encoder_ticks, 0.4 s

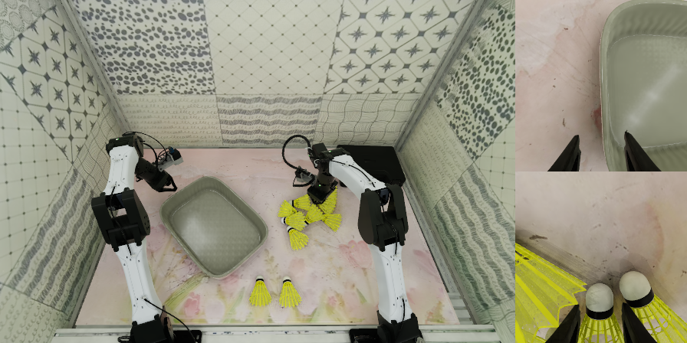R joints 16 134 115 -66 1 -31, 458 -182 31, 7 -1 -100, 73 -69 6, 38. L joints 15 136 132 -83 27 60, 472 357 100, 13 -44 -89, -72 -65 22, 40. Camera -104 49 878, 64 0 -77, -1 -100 0
2227,3573,3360,1292,2063,1695,38,2221,3599,3547,1099,2357,2736,40

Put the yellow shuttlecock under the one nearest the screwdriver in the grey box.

2234,3584,3330,1324,2081,1707,35,2221,3599,3547,1098,2357,2736,41
